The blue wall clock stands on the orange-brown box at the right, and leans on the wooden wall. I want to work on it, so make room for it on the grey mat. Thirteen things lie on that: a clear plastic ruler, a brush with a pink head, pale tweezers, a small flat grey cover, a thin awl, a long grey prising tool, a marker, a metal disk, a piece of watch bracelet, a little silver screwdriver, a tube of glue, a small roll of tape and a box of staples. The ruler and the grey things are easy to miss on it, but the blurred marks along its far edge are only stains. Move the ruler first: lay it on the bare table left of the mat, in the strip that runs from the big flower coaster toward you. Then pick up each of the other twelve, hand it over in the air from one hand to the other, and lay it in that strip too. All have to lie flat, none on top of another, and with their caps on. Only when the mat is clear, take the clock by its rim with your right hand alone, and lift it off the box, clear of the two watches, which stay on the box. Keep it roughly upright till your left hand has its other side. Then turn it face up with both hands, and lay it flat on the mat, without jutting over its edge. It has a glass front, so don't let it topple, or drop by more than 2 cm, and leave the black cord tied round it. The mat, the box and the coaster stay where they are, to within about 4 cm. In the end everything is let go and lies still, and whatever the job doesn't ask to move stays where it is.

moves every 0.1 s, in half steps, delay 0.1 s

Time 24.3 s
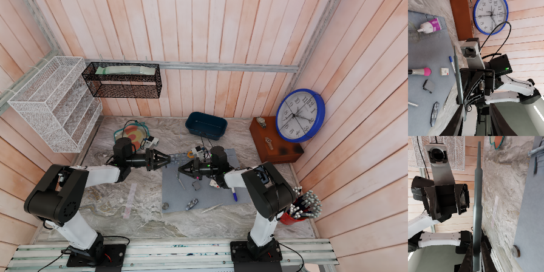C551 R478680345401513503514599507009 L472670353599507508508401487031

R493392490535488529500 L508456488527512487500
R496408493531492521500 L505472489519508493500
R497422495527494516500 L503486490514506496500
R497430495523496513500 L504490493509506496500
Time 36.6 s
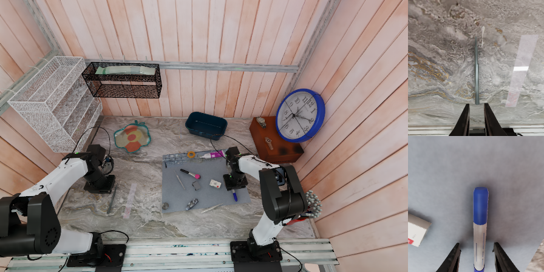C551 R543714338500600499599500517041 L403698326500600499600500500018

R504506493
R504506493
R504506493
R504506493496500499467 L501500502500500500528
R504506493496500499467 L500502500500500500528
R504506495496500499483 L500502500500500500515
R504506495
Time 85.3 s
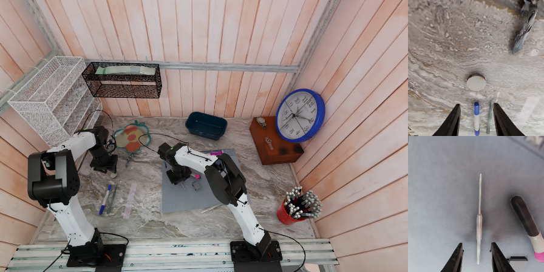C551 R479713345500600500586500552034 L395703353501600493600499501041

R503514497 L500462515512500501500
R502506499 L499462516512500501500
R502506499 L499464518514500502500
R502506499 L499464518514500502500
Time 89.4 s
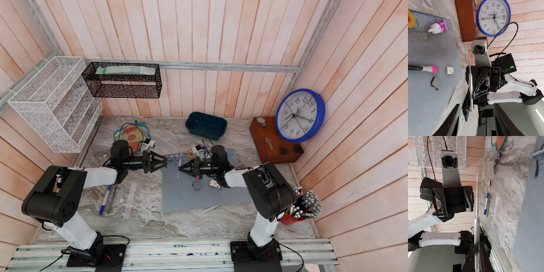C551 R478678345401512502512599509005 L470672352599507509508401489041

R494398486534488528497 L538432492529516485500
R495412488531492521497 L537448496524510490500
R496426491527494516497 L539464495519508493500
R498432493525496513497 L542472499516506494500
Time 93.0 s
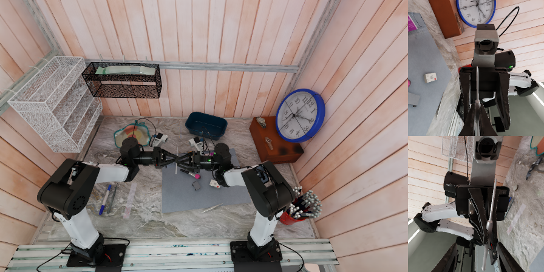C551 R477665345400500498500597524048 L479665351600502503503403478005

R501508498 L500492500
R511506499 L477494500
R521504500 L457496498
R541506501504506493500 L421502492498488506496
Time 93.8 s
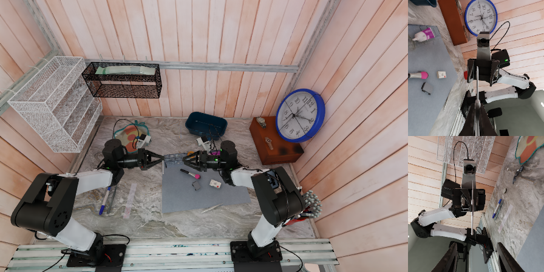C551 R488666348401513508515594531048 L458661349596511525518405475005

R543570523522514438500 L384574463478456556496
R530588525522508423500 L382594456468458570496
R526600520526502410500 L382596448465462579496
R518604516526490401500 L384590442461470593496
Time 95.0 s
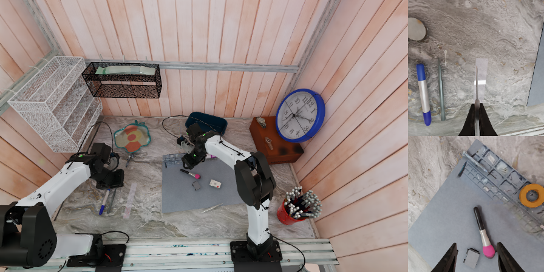C551 R488699360476597506557509582048 L413700331509599507599491506005

R544552471487444428500 L455582462475514528496
R544532469488464449500 L475562472487508515496
R537516471489480466500 L485546485491504508496
R533508472491490479500 L490530493495502505496
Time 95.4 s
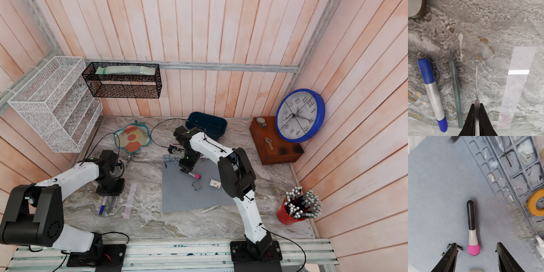C551 R491703359496600502542500591048 L409710328501600501600499502005

R521506477491496487500 L493524490493502502496
R514506481493498490500 L494518486491502502496
R512508480492498491500 L495514482489502501496
R506506485493500494500 L495510480489500501496
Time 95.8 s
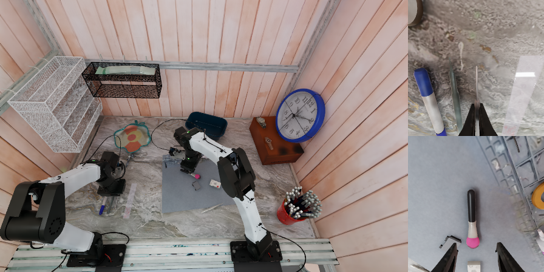C551 R493703358500600500541500591048 L409712329501600503600499502005

R503506488 L496508478489500503496
R500506494 L495508476487500502496
R501504498 L495506476487500502496
R500504500 L496506476487500501496
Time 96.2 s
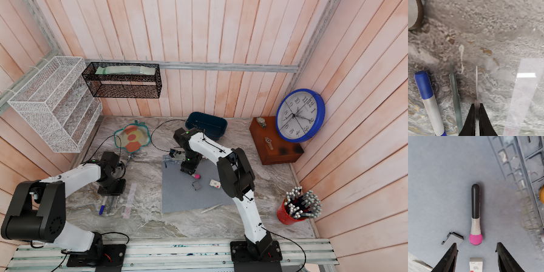C551 R494703357502600498540501592048 L409713329500600502600500502005

L497502480489500501496
L498500485494500500496
L498500491
hold
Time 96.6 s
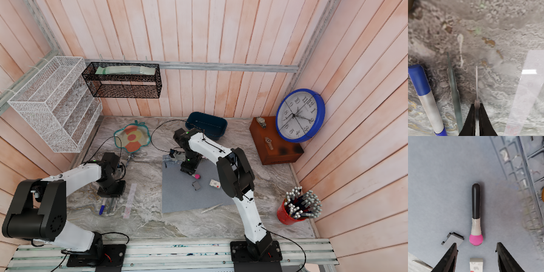C551 R494703357502600498540501592048 L409713327500600499600500501005

hold
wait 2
R496514501 L502498501500500500514
R493528502 L502498501500500500511
R494542500 L499496502500500500508
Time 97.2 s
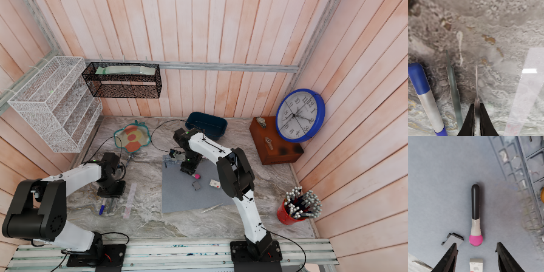C551 R493704358501600499540501591048 L409713327500600498600500501016

R497554497 L499496502
R499550496 L499488502
R497540497 L501480504
R497528497 L500460506
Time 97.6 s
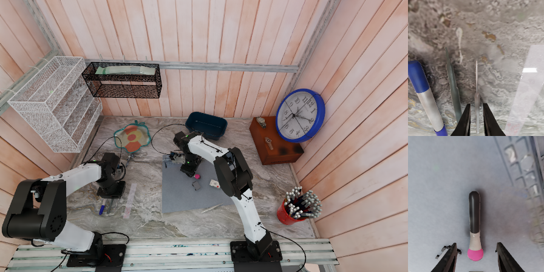C551 R493711357502600498541501591048 L409713326500600497600500501016

R497522497 L501444511
R499518496 L502438515508500500500
R499516496 L501444513506500500500
R500514494 L500454506
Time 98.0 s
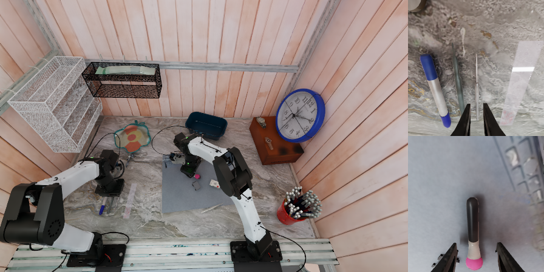C551 R493712358501600499541500591048 L409706326500600498600500501016

R500514492 L501460504
R503514490 L500462506
R503514490 L500462508
R502512492 L501464511506500500500
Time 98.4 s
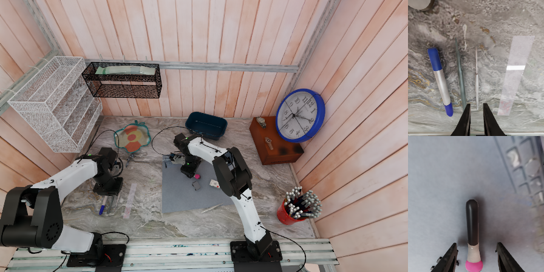C551 R493714357501600498541501591048 L409702326500600496600500501016

R499506498 L501464513506500500500
R499504498 L501466513506500500500
R499504498 L501472513506500500500
R499504498 L501478513508500500500
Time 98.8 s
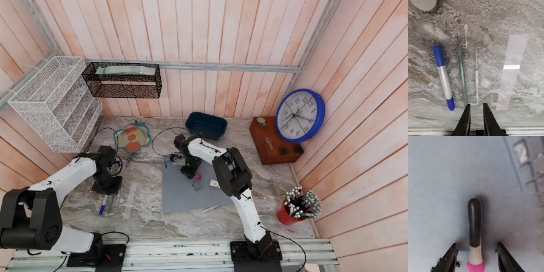C551 R493714357502600498541501591048 L409700326500600495600500501016

R499504498 L501480511508500500500
R499504498 L501482513508500500500
R499504498 L501482513506500500500
R499504498 L501486513506500500500
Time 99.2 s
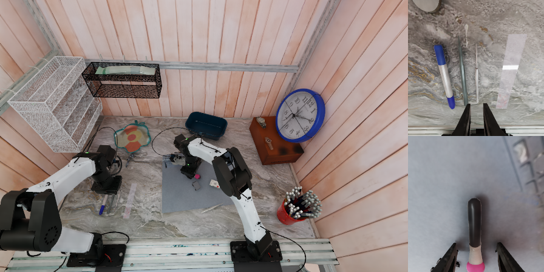C551 R493714357502600498541501591048 L409699326500600497600500501016

R501504496 L501490511
R499504496 L501496504
R501504496
R501504496
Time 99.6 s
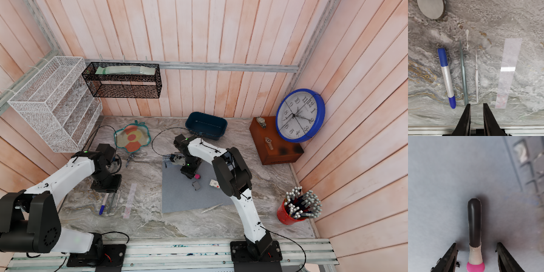C551 R493714357502600498541501591048 L409698327500600498600500501016

R501504496
R501504496
R501504496
R501504496500500500465 L499500502500500500535
R501504496500500500465 L500500500500500500535
R501498496500500500480 L500500500500500500519
R502498499498500499493
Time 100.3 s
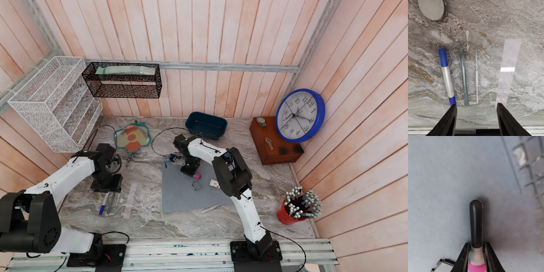C551 R493714357501600499540500591020 L409698327500600499600500501050

R503498497498500499494
R502498499498500499494
R503474497 L504486501512494487500
R501450496 L509472505524490476500
R499426496502512515490 L527448516538484453500
R497402497506524531490 L547438524547484437500
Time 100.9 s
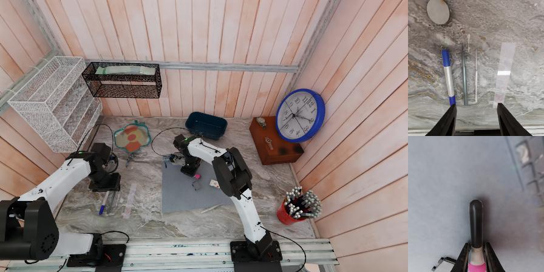C551 R493713355500600496542503591020 L409691328511599513599488507050

R493382502511544555504 L576434538549490423500
R485362510516556575500 L598432551549496414500
R479358521515564592500 L612432559545506407500
R470362525513564599500 L617430563545512402500
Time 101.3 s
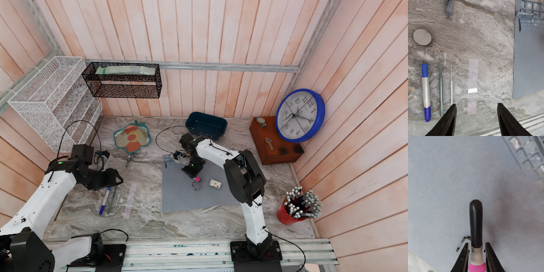C551 R494702350477597499558515580020 L419682333539585534590457505050

R457368521509556607500 L622428562543522402500
R451366519505550612500 L624424560543528402500
R445358518500538616500 L627424557540538410500
R445348519498530622500 L630426554536544417500
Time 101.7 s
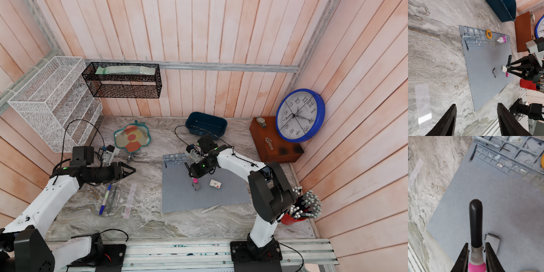C551 R492694346438578508566547559020 L435675342573553542563423489050

R442340515499516620500 L630428546534548426500
R442336506499504618500 L628428539533550435500
R439336503502492609500 L627434528533552443500
R441338502504482601500 L626438519535554450500
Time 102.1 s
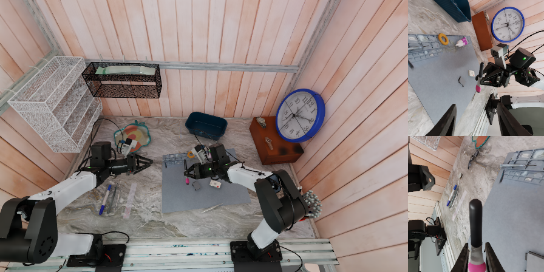C551 R484684343409540509540581543020 L455670350593523528531410471050

R450360507510478582500 L607448506532552459500
R461386505512476566500 L585448499533550466500
R476404504516482546490 L559446496532534476500
R487412501520488533490 L540454493528522483500
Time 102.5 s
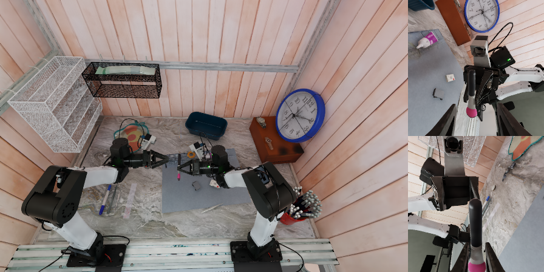C551 R477676344400509500509592539020 L471666352600505508508409459050

R497418503523494523504 L531470486520514489500
R500432508522498517500 L530484490512510493500
R499444510521500512500 L535496493507506496500
R501450511520502510500 L542498499507504498500
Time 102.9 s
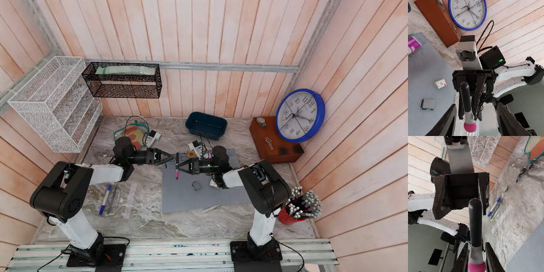C551 R477672343400505497503591541020 L475663351600502503503411454050

R501456513518504509490 L535500502507502498500
R501462511515504506504 L526502505505500497500
R502470509511504505500 L513506506
R502478507508502502500 L509506505
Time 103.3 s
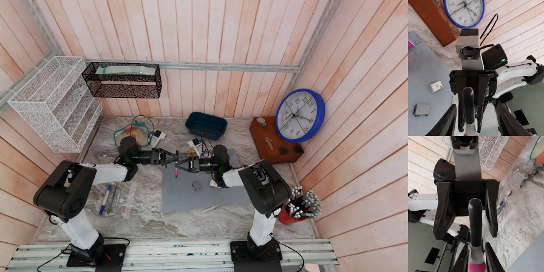C551 R476668344400501498500589546020 L479663350600502503503411454050

R503490505504502501490 L507504504
L506502502507502498500
R499508502498502499504 L506502502507502498500
R500508500 L506502502507502498500
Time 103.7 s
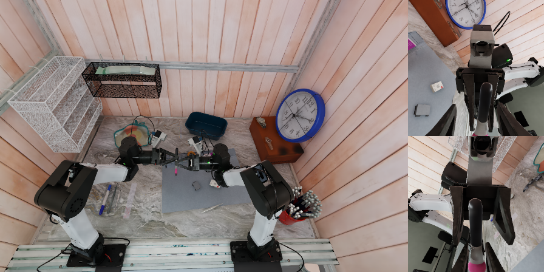C551 R476666344400500498499587548020 L479663351600502503503411454050

R500506500 L504502499507502498500
R502508501498502499490
R500508500
R500508500498500499504
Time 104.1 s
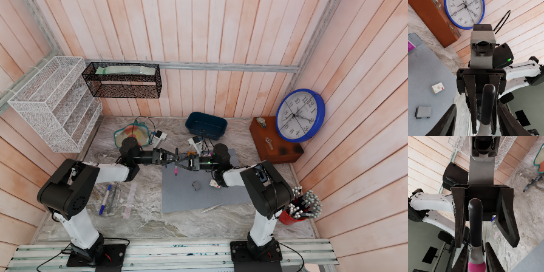C551 R476666344400500498499587549020 L479663351600501503502413452050

R500508500
R502508501
R500508500
R501508498497500497490
R501508498497500497504 L500498500
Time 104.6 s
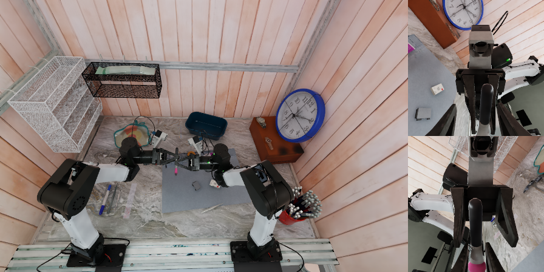C551 R476665344400500498499587549020 L480663351600500503502413451050

R500508500 L500494500
R500506500 L499490502498500501500
R500504500498500499490 L499488502
L500488500
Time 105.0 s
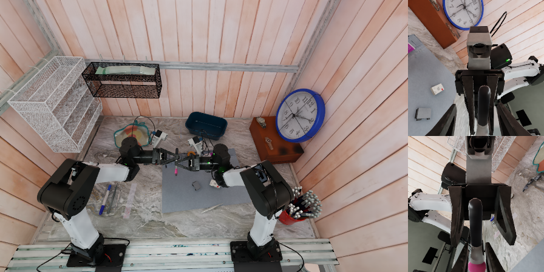C551 R476666344400501498499588548020 L480663352600501503502413452050

R500502500500500500504 L500490500
L499490498
L499488498
R500502500500500500490 L499488498
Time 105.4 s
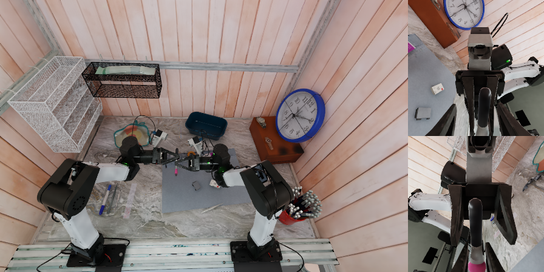C551 R476666344400501498500588548020 L480663352600501503502412453050

L499488498
R500502500500500500504 L499486498
L501488498
L500492500
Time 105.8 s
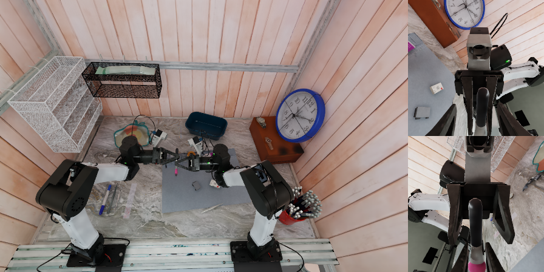C551 R476667344400501498500588548020 L480662351600501503502412452050

hold
R500500500500500500490
R500498500500500500504
hold
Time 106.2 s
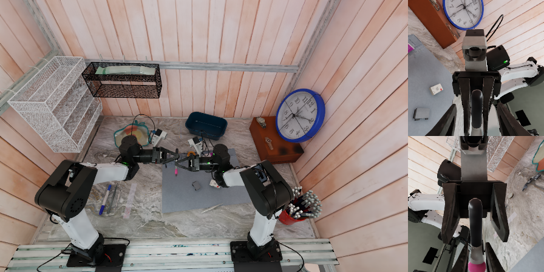C551 R476667344400501498500588548020 L480662351600501503502412452050

L500502500500500500460
R500498500500500500490 L500502500500500500460
L500502500500500500477
R500500500500500500504 L500500500500500500494
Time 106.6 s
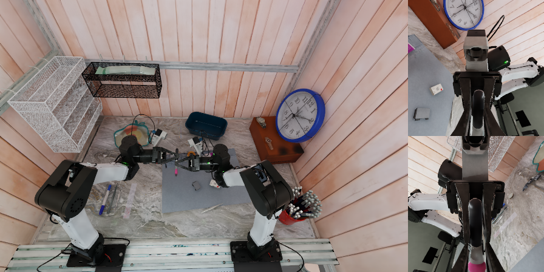C551 R476667344400501498499588548020 L480662351600501503502412452016

L500500500500500500494
L500500500500500500494
R500500500500500500490
hold
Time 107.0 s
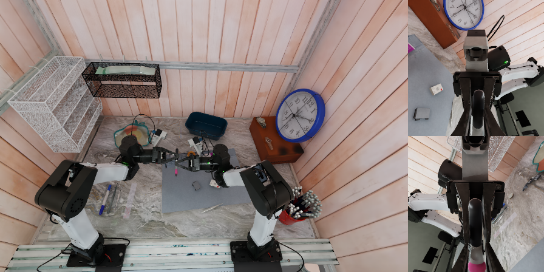C551 R476667344400501498499588548020 L480662351600501503502412452016

R500500500500500500504
hold
R500500500500500500514
R500500500500500500512
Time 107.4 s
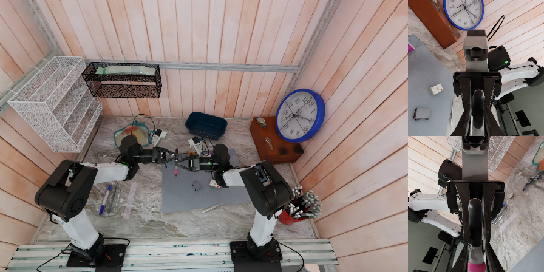C551 R476667344400501498499588548027 L480662351600501503502412452016

R500500500500500500507
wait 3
R516500502 L473502501
R530502504 L446502501
R547510524511506491500 L403508504498484508490
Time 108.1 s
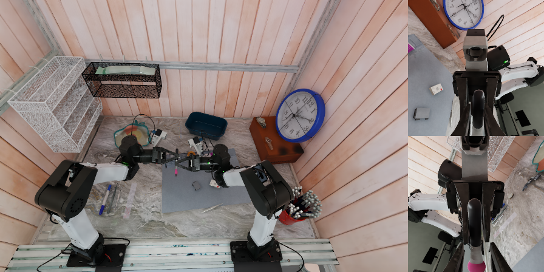C551 R478667345400501499500588547031 L478661352600501502502412452016

R555516541523512484500 L364516511494468515490
R528524556541516464500 L349528513490452528504
R498526566557516452500 L349544517485446539500
R471532573569510432500 L353572518475442551500
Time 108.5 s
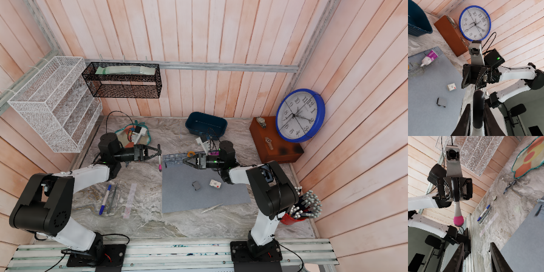C551 R484671355401513510517580558031 L455658356596509526521416451016

R459550565569504418500 L352592522466440559490
R453570555566494407500 L349598526460442574490
R458594552561486397500 L346598521457444585504
R465616548552476392500 L346602516450454594500
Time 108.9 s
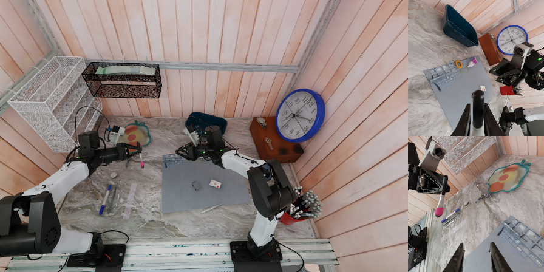C551 R474673367412543521539540583031 L433665363575541552560425472016

R473618542546468388500 L343610509442460600500
R480614534541458391500 L340624506430472601490
R487608525539450393500 L338636499419478600490
R499608512532442395500 L338640493412490596504
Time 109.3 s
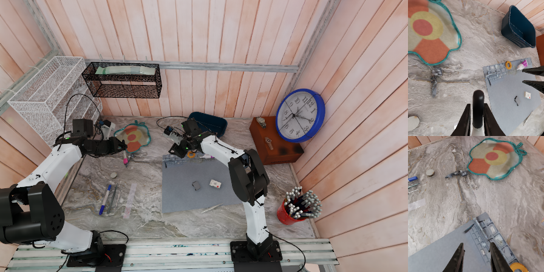C551 R464690377442578524530493595031 L409677372532583545593464500016

R508608502526436395500 L340638483407500592500
R522592490516440407500 L355642475412508577500
R531576480509444417500 L370646469416512561490
R539548474500462442500 L402636455437508540490
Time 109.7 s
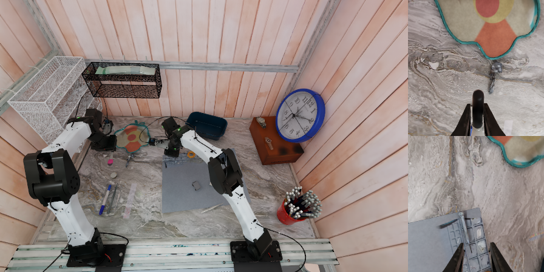C551 R462701380469592523498476597031 L392694377501599516600499503016

R534524474496478463500 L429622457456504523504
R527512477493488479500 L458588457474500511500
R515504484495494490500 L474568468482498505500
R506502487495496495500 L483560472485498502490
